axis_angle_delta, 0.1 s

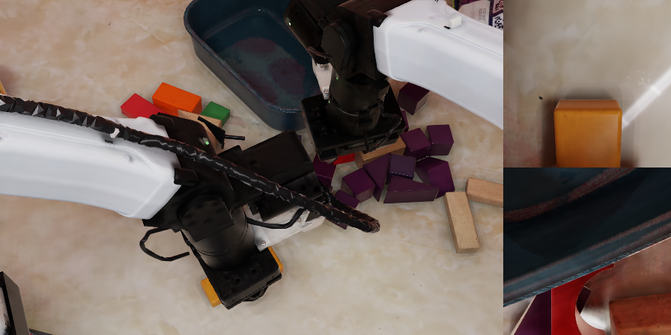R 340 5 42, 15 -1 -99, 47 -88 8, 43. L 163 89 22, 14 -14 -98, -74 -67 -1, 50. Camera -128 10 699, 53 13 -84, 24 -97 0

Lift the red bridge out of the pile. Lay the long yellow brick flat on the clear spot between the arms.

right position: 0.0 0.0 0.0; gripper: 4.0
left position: 0.0 0.0 0.0; gripper: 4.6
